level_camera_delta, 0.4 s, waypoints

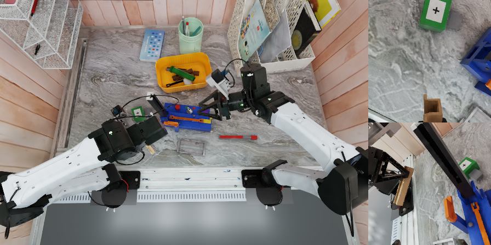R 54 601 242, -94 32 -8, 14 59 80, 45. L -158 648 162, -8 92 39, 83 -15 53, 12. Camera 808, -1 95 30, 100 1 0

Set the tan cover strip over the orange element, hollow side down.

R493500498497498504501 L596452526545496471495
